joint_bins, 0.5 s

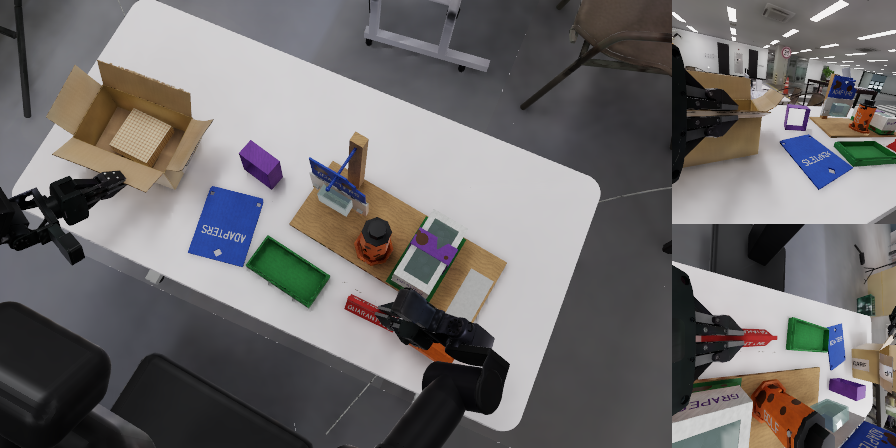R joints -31 -34 25 -40 3 -29 82, 432 -291 54, -4 71 -71, 100 5 0, 8. L joints -10 81 -63 -110 -17 8 30, 391 303 136, 86 -40 -31, -36 -3 -93, 8. Camera 188 -314 1340, 27 15 -95, 49 -87 0

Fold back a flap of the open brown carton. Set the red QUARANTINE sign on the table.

128 128 128 128 128 128 128 0 132 119 125 138 115 134 148 17
